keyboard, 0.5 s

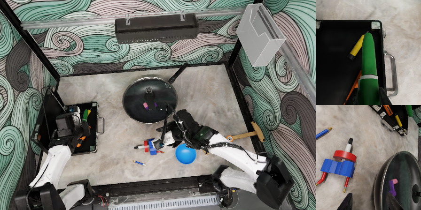R -9 807 330, -72 65 24, -30 -61 73, 42. L -395 849 402, -9 72 69, 99 -2 15, 24. Camera 968, -2 86 52, 100 3 0

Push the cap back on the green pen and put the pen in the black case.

L> a61 f26 w14 i1 q13 j1 x24
